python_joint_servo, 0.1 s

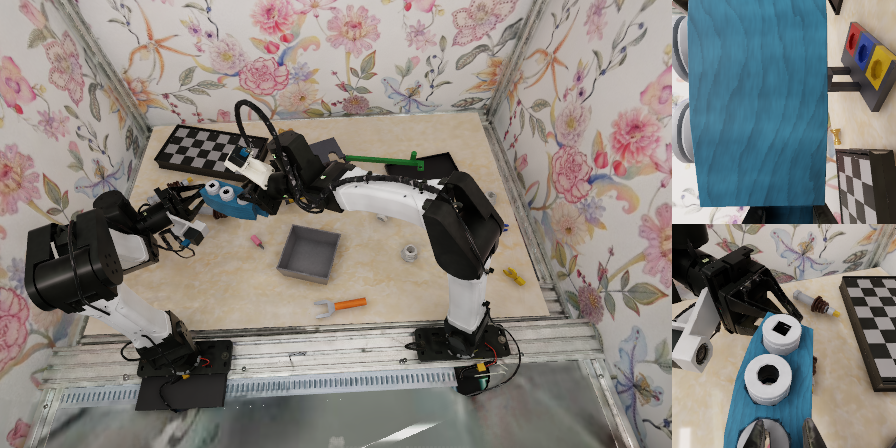R joints 51 106 81 -4 -18 -11, 299 152 217, 28 84 -46, 95 -31 0, 22. L joints 22 94 26 61 75 97, 341 265 171, 60 -80 -4, -2 3 -100, 24. Camera -183 -39 834, 53 0 -85, -5 -100 -3
right.servo_j([0.893, 1.858, 1.417, -0.066, -0.318, -0.191])
right.gripper.move(0.022)
left.servo_j([0.385, 1.640, 0.457, 1.059, 1.304, 1.688])
left.gripper.move(0.024)

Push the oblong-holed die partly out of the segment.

right.servo_j([0.955, 1.828, 1.435, -0.046, -0.196, -0.066])
right.gripper.move(0.044)
left.servo_j([0.383, 1.643, 0.456, 1.066, 1.297, 1.682])
left.gripper.move(0.000)
